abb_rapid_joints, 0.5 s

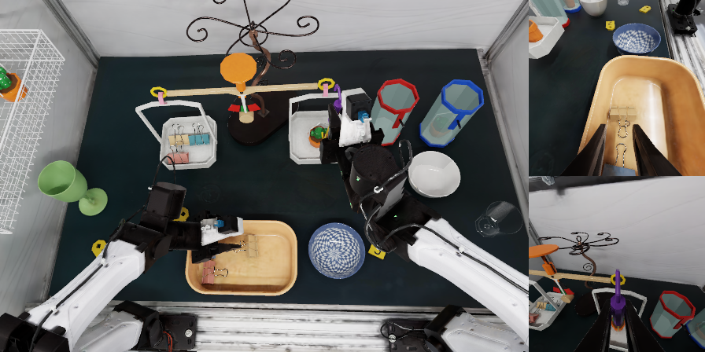R joints 41 77 52 20 30 3, 379 -88 303, 98 19 -9, 19 -98 -1, 14. L joints -17 69 29 -23 44 55, 195 124 80, 10 -76 -64, -99 -12 -2, 32. Camera 9 0 876, 39 7 -92, 2 -100 -7
T_ROB_R: MoveAbsJ [40.6,77.3,51.7,19.8,29.6,3.4], vmax, fine, tool0;
T_ROB_R: g_MoveTo 14.3;
T_ROB_L: MoveAbsJ [-17.5,69.2,28.7,-22.8,43.5,55.3], vmax, fine, tool0;
T_ROB_L: g_MoveTo 31.7;

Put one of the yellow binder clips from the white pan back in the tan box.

T_ROB_R: MoveAbsJ [40.6,77.6,51.8,20.3,29.4,3.3], vmax, fine, tool0;
T_ROB_R: g_MoveTo 0.0;
T_ROB_L: MoveAbsJ [-16.9,66.1,33.9,-34.0,44.5,56.9], vmax, fine, tool0;
T_ROB_L: g_MoveTo 32.0;
